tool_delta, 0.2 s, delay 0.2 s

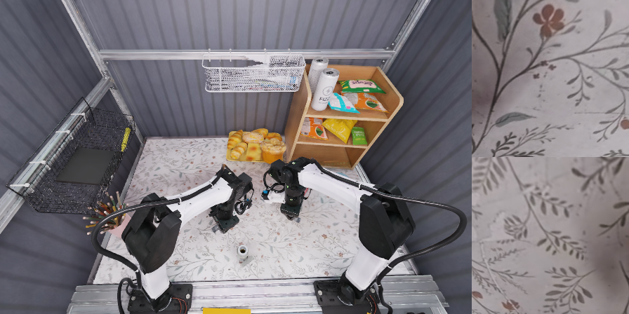R 209 717 313, 13 98 -13, 43 6 90, 40. L -58 720 265, -15 98 -16, 55 -5 -83, 40. Camera 791, -1 77 64, 100 1 0

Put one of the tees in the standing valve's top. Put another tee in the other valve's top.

R549450452501552486460 L477519468492549519460
